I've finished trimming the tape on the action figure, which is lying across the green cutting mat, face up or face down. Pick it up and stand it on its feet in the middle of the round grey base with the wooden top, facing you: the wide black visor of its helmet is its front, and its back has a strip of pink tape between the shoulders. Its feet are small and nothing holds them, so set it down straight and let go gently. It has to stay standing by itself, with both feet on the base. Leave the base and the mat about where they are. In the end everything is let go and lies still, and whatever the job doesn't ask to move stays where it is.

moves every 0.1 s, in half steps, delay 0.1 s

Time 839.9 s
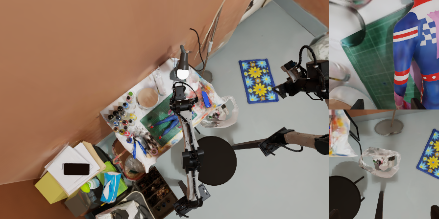C576 R638721337473589537585504552094 L517777327495597525523526406046

L507542490487502499500
L507540490487502499500
L507536490490502499500
L506532491490502499500
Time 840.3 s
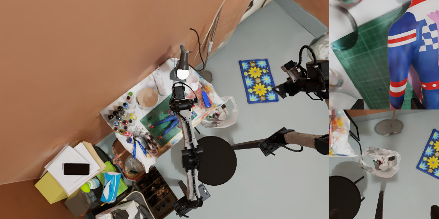C576 R638721337473589537585504552094 L517781327495597523523523406046

L507526493492502500500
L506526491492502500500
L506522491492502500500
L507518493493502499500
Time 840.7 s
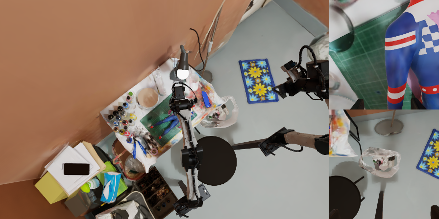C576 R638721337473589537585504552094 L517783327495597522523522405046

L507518493493502499500
L507518493493502499500
L507516493493502499500
L507516493493502499500
L506514494494502500500
L504506496
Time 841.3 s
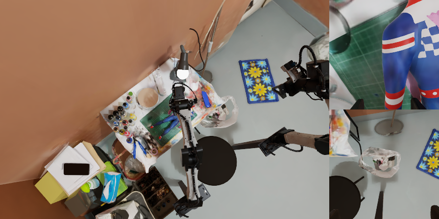C576 R638721337473589537585504552094 L518784327495598520523521405046

L504504496
L504504496
L506504494
L506504494
L506504494
L503504494
L503504494
L503504494
L503504494
L503504494
L503504494
L501502496
L501502496
L501502496
L501504496
L501502496
L501502496497502500460
L501500496497502500460
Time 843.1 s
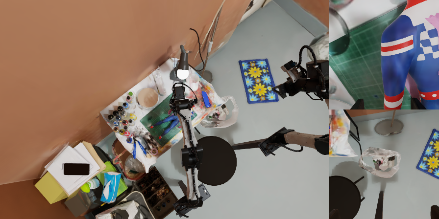C576 R638721337473589537585504552094 L518784327495598520523521405036

L501500496497502500476
L501498499500502500487
L501496499500502500487
L501494499500502500487
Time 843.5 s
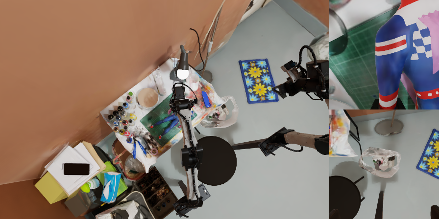C576 R638721337473589537585504552094 L518785326495598520523520405014

L501478499503502500490
L500462500506502500490
L501430501513502501490
L501398501520502503490
L501368501527502504490
L501338501533502504490
L501346501533500504490
L501354501530500504490
L501372499525500502490
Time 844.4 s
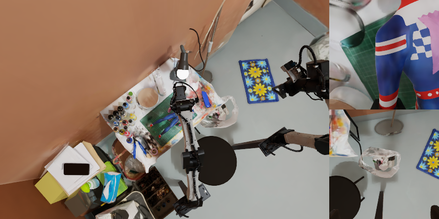C576 R638721337473589537585504552094 L518774327494596527522527406014

L501400496520500503490
L501408496518500501490
L501406499520500503490
L501406499520500503490
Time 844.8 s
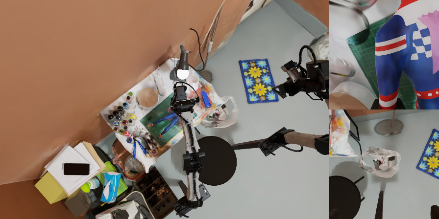C576 R638721337473589537585504552094 L518772327494596528522528407014

L501406499520500503490
L501406499520500503490
L501406499520500503490
L501406499520500503490
L501412499518500501490
L500426500516500501490
L500450500511500500490
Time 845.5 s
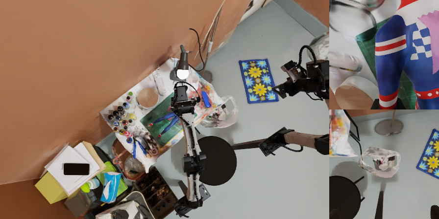C576 R638721337473589537585504552094 L518765326494594532522533408014

L500470503507500501490
L500476503506500500490
L500476503506500500490
L500476506507500501490
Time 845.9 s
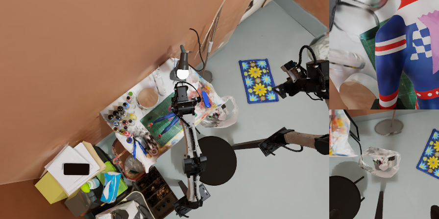C576 R638721337473589537585504552094 L518763326493594533522533408014

L500474506508500500490
L499474507508500500490
L499474507508500500490
L499474507508500500490
L499474507508500500490
L499474507508500500490
L499476507508500500490
L499476507508500500490
L500478506507500501490
L500482506506500500490
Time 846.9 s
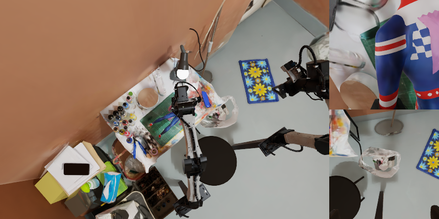C576 R638721337473589537585504552094 L518762326493594533522534408014

L499486507
L499488507
L500490506
L500496503
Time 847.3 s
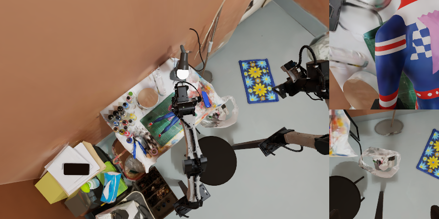C576 R638721337473589537585504552094 L518761326493594535522535409014

L500496503
L501496499503492497490
L500496494503486494490
L501498484501472487490
L501502476500458483490
L500506472498448479490
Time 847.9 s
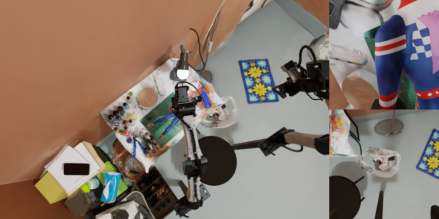C576 R638721337473589537585504552094 L518759324493594535530535411014

L498510470498444479490
L498512470498442479490
L497514469497440477490
L495512473498438479490
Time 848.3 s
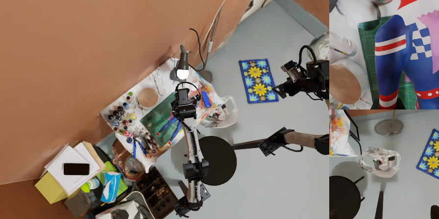C576 R638721337473589537585504552094 L519759320494594532550531419014

L495512473498438479490
L494514469498438479490
L494514469498438479490
L494514469497436480490
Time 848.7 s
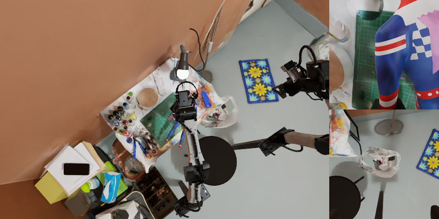C576 R638721337473589537585504552094 L519759316494595530572525435014

L493512473498436479490
L492514470497436480490
L492516468495436479490
L491516466494436480490
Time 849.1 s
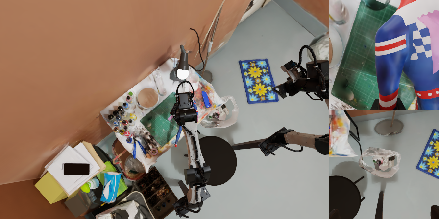C576 R638721337473589537585504552094 L519759313494596529588519457014

L491516463494436480490
L488518463493436482490
L487518462493436482490
L484516465493434482490
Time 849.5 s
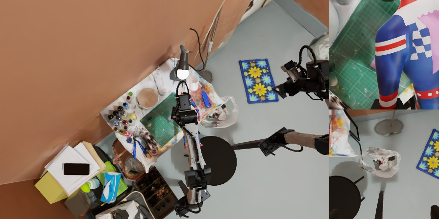C576 R638721337473589537585504552094 L519759309494596527598511484014

L484518465493434482490
L481518465493434482490
L481518465493434482490
L481516465491432483490
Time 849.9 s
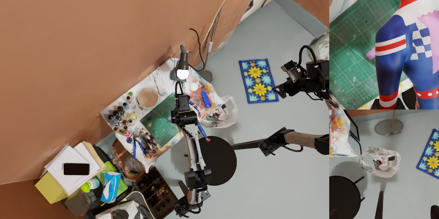C576 R638721337473589537585504552094 L519759306494597525600504507014

L483516466493432485490
L481516468493432485490
L481514468493434485490
L480514469493434485490
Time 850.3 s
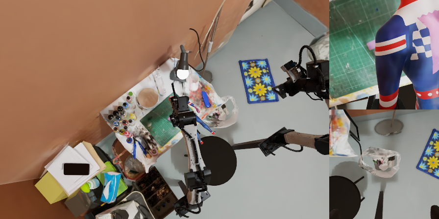C576 R638721337473589537585504552094 L518759303494597522594498534014

L480514469493434485490
L480512472494432486490
L481512473494432486490
L480510475496432487490
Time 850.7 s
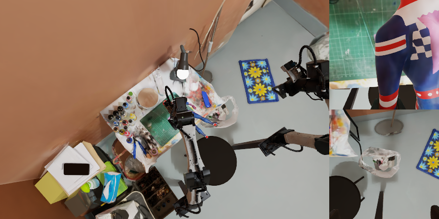C576 R638721337473589537585504552094 L516759300494598518581494559014

L480508478494434489490
L480508478494434489490
L478506479494434489490
L477506483496432490490
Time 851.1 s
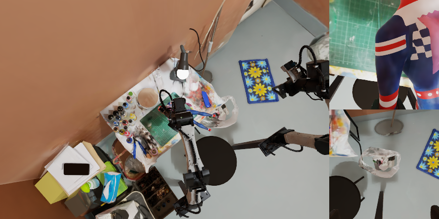C576 R638721337473589537585504552094 L516760298494599515561492579014

L474504486496432490490
L476508488496432490490
L476512488494434492490
L476524488490434490490
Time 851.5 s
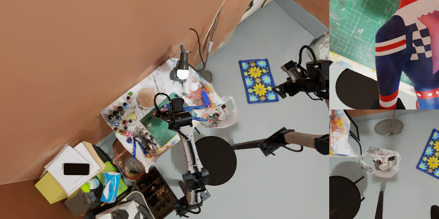C576 R638721337473589537585504552094 L514757296494599515533488594014

L477532486487434490490
L479560490481446490490
L483590492474460492490
L486608492469472492490
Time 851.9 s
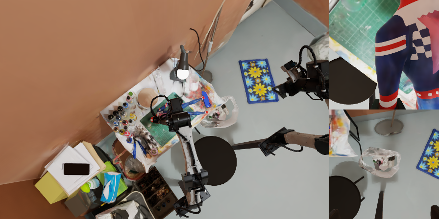C576 R638721337473589537585504552094 L512756295493599513512488598014

L489610492469480492490
L487594490473484493490
L489582489476486493490
L489576489477488495490
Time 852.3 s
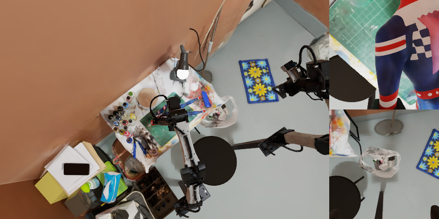C576 R638721337473589537585504552094 L512765296495600505506495600014

L489574489477490495490
L490574487477490495490
L488572486479490496490
L488568486479490496490
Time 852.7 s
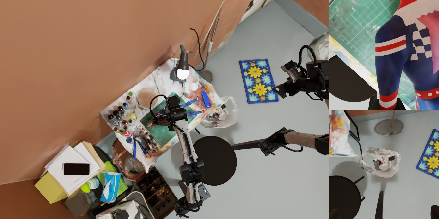C576 R638721337473589537585504552094 L512768295496600502505498600014

L488570486479492496490
L490568487479492496490
L487562487482492496490
L487556487482492496490
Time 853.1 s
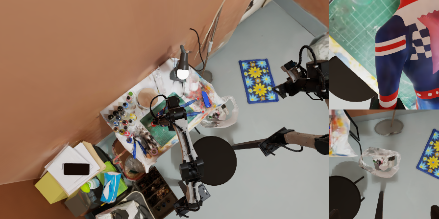C576 R638721337473589537585504552094 L512771295496600499505501600014

L489552489484492496490
L489550489484492496490
L490550487484492496490
L490550487484492496490
L490550487484492496490
L490550487484492496490
L487550487484492496490
L490548487484492496490
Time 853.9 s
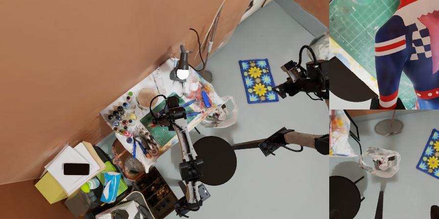C576 R638721337473589537585504552094 L512772295496600498504502600014

L494534489489494497490
L498520493493496499490
L501514493493498499490
L501514493493498499490
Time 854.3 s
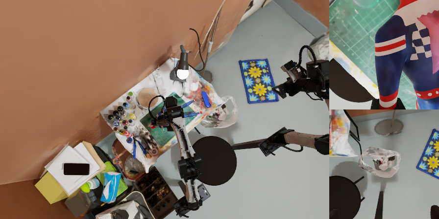C576 R638721337473589537585504552094 L511776295497600495502505600014

L501514493493498499490
L501514493493498499490
L501514493493498499490
L501514493493498499490
L501514493493498499490
L501510493
L501504493
L500500494
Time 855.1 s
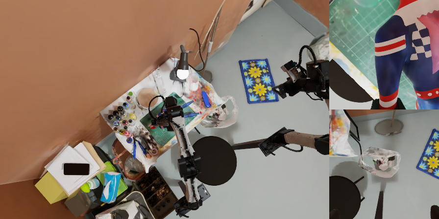C576 R638721337473589537585504552094 L511777294498600493501507600014

L500500494
L500500494
L500500494
L501506493
L501512493494500500490
L501512493
L501518493493500499490
L501522493493500499490
L501516493493500499490
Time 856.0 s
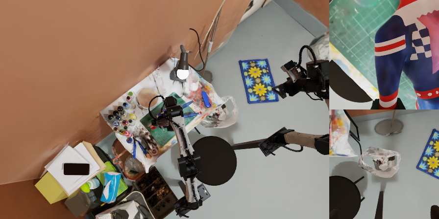C576 R638721337473589537585504552094 L511779294498600492501508600014

L500516494493500499490
L500518494493500499490
L500520494493500499490
L501520493493500499490
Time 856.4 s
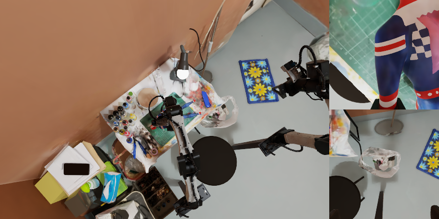C576 R638721337473589537585504552094 L511782294499599490501510599014

L501514493493500499490
L500514494493500499490
L500516494493500499490
L501514493493500499490
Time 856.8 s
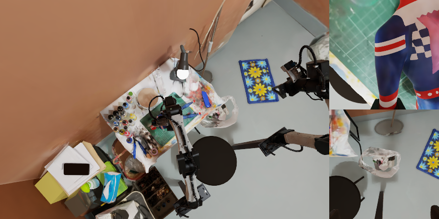C576 R638721337473589537585504552094 L511784295499599488501512599014

L501516490493500499490
L501516490
L501516490
L501522490
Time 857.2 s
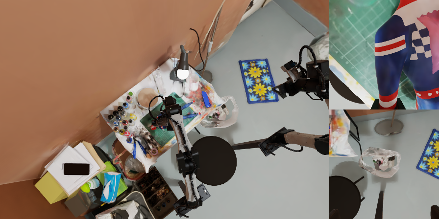C576 R638721337473589537585504552094 L511785295499599487501513599014

L501528490
L501530490
L503536489
L500500500500500500490
L500500500
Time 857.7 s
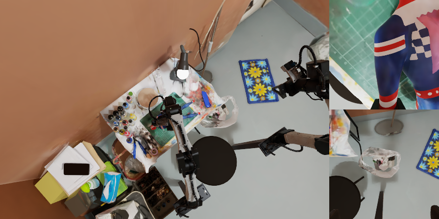C576 R638721337473589537585504552094 L511785295499599488501512599014

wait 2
L501506499
L501512499499500499490
L501512499497500500514
L501512499499500499505
L501512499
L503514494
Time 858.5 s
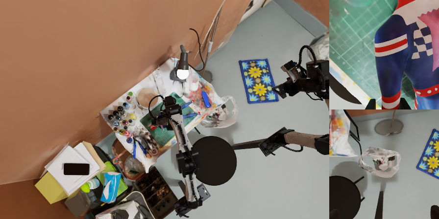C576 R638721337473589537585504552094 L511785296499599489501511599021

L503514494
L503514494
L503514494
L503514494496500499523
L503514494496500499523
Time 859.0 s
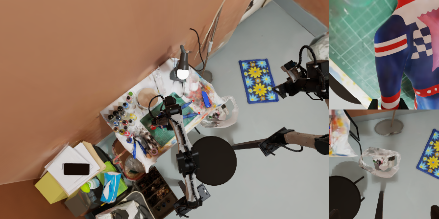C576 R638721337473589537585504552094 L511785296499599489501511599029

L501514493496500499513
L503514494
L503514494
L503514494
L503500494500500500500
L503484494503500500500
L503454494511500503500
L503422494518500504500
L501392496526500505500
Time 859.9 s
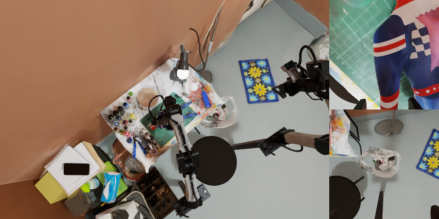C576 R638721337473589537585504552094 L510784296499599490501510599042

L501374496531500508500
L503388491527500507500
L503412489520500505500
L504450487510500501500
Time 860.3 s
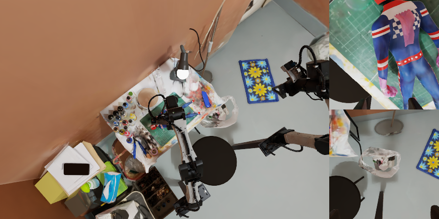C576 R638721337473589537585504552094 L510768297495600505500495600042

L503474486
L504482487
L504482487
L504482487
L504482487
L504482487
L504482487
